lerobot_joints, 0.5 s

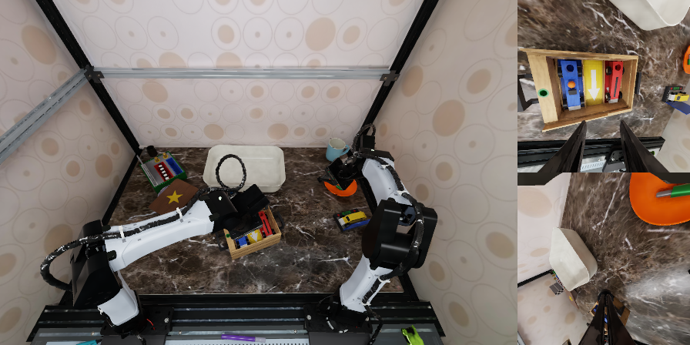R joints -11 106 90 -54 -29 38, 431 -316 168, 41 41 -81, -58 -57 -58, 4. L joints -57 103 87 -52 -8 -78, 246 -36 150, 31 -23 -92, 32 -89 33, 43. Camera -58 -53 795, 64 -2 -77, -1 -100 1
{"right_j1.pos": -11.3, "right_j2.pos": 105.6, "right_j3.pos": 90.4, "right_j4.pos": -53.7, "right_j5.pos": -29.4, "right_j6.pos": 38.2, "right_grip.pos": 4, "left_j1.pos": -56.9, "left_j2.pos": 103.3, "left_j3.pos": 86.5, "left_j4.pos": -52.2, "left_j5.pos": -8.3, "left_j6.pos": -77.9, "left_grip.pos": 47}

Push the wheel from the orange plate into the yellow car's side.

{"right_j1.pos": -8.0, "right_j2.pos": 96.8, "right_j3.pos": 83.9, "right_j4.pos": -57.7, "right_j5.pos": -42.0, "right_j6.pos": 51.9, "right_grip.pos": 0, "left_j1.pos": -54.1, "left_j2.pos": 91.6, "left_j3.pos": 71.2, "left_j4.pos": -28.1, "left_j5.pos": -1.5, "left_j6.pos": -80.1, "left_grip.pos": 48}
